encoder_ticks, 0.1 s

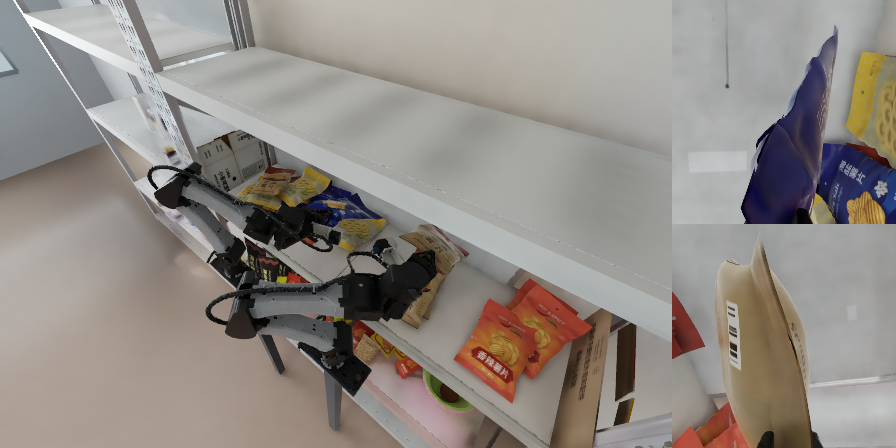R joints -49 38 37 -11 -51 -86, 251 -324 303, 99 3 -13, 13 -22 97, 16. L joints -66 68 36 12 -59 66, 261 6 232, 98 -8 -17, -18 -10 -98, 18. Camera -211 -417 846, 53 45 -72, 64 -77 0
1486,2478,2474,1925,1473,1073,16,1302,2820,2462,2184,1373,2801,18

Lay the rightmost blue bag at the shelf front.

1621,2423,2444,1906,1619,1098,14,1343,2769,2425,2111,1410,2784,16
